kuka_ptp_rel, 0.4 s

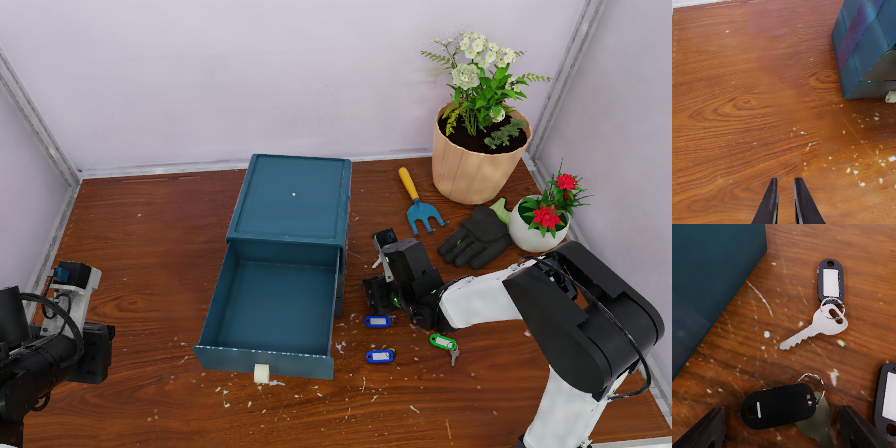R joints 29 100 40 15 7 9, 373 -136 14, 67 20 -71, 28 -96 -1, 71. L joints 12 37 47 -56 17 17, 210 304 191, 70 -14 -70, -19 -98 0, 13. Camera -115 4 776, 65 -6 -76, -9 -100 0

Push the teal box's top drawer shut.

R: PTP_REL {A1 -2.73, A2 -9.00, A3 3.13, A4 -15.09, A5 -0.88, A6 0.69}
L: PTP_REL {A1 -18.94, A2 -2.24, A3 3.52, A4 -7.41, A5 -9.45, A6 -10.00}
L: GRIP(11.9)
